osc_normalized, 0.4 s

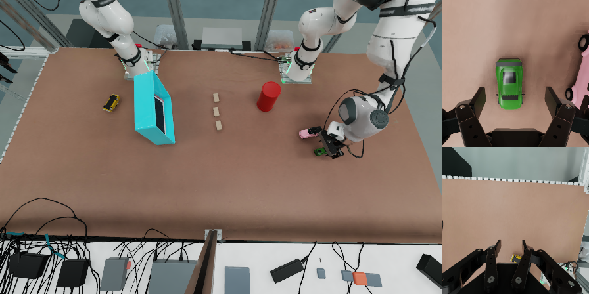R 309 -921 301, 0 0 -100, -100 -2 0, 55. L 539 599 37, 0 0 -100, -96 -28 0, 80. Camera 840 28 931, -32 0 -95, -2 100 1

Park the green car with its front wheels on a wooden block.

[0.000, 0.000, 0.000, 0.000, 0.000, 0.000, -0.22, -0.002, 0.000, -0.024, 0.000, 0.000, 0.000, -0.79]
